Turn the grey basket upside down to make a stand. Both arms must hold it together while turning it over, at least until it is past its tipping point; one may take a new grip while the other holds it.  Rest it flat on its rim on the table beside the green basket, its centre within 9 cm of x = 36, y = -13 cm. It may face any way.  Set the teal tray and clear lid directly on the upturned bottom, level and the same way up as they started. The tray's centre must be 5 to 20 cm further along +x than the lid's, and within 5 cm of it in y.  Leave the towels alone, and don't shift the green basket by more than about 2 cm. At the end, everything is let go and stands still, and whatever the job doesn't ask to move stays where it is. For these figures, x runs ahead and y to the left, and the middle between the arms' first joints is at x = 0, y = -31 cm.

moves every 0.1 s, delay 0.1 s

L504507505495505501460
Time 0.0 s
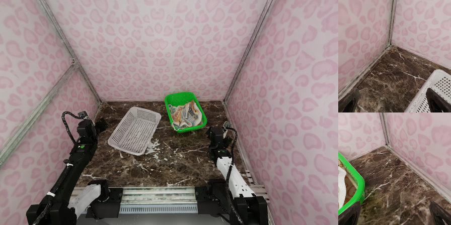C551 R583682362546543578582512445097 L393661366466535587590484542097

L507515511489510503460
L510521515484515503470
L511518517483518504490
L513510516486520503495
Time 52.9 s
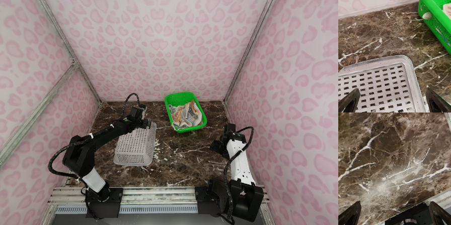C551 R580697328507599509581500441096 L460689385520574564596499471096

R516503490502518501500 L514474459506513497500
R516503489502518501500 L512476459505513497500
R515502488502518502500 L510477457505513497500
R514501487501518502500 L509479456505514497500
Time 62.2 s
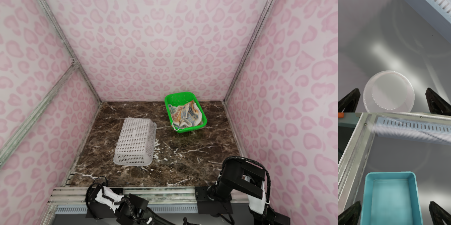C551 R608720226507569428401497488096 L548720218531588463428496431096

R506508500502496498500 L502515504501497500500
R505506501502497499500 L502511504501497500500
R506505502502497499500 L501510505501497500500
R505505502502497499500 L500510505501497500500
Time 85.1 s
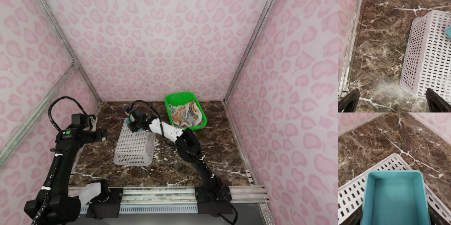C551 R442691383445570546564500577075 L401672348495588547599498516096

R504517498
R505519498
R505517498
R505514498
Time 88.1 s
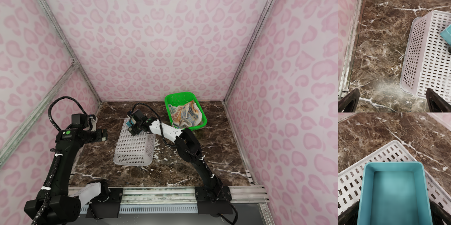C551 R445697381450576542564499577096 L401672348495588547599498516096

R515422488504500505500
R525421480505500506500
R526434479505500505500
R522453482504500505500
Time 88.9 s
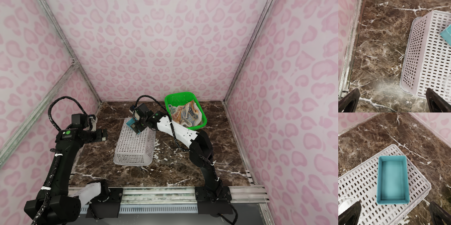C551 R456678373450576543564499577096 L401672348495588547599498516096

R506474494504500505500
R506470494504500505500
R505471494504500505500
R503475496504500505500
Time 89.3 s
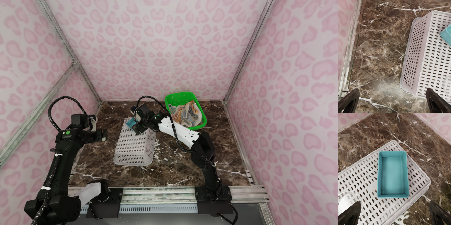C551 R458675372450575543564499577096 L401672348495588547599498516096

R502480497504500505500
R500482498503500505500
R499481499504500505500
R498478500504500505500
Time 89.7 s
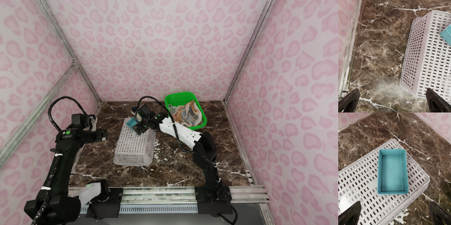C551 R459676371451576542564499577096 L401672348495588547599498516096

R498479500504500505500
R498480500504500505500
R497484500503500504500
R496491501502500503500
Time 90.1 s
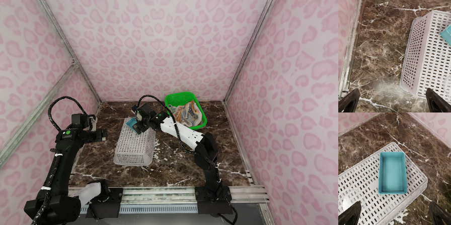C551 R459671370448573544564499577096 L401672348495588547599498516096

R496499501
R497502500
R497502500
R498503500
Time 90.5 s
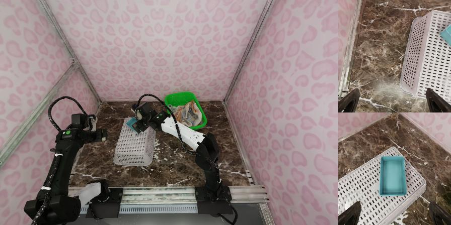C551 R459669371447572545564499577096 L401672348495588547599498516096

R499503500
R499503501
R500503501
R500503501
R500503501
R500503501
R500503501
R500503501
R500503501
R500503501
R500503501
R500503501
R500503501
R500502501
hold
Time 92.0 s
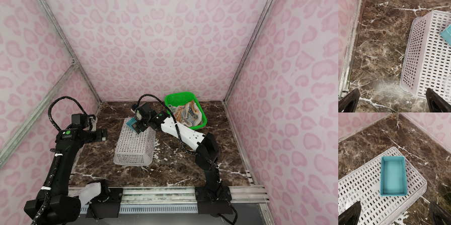C551 R458670370447572545564499577096 L401672348495588547599498516096

hold
hold
hold
hold
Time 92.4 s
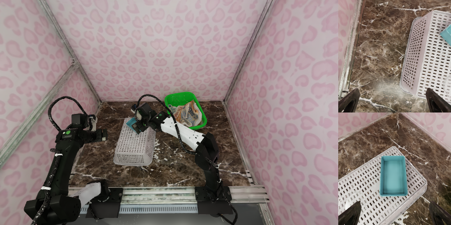C551 R458670371447572545564499577096 L401672348495588547599498516096

done
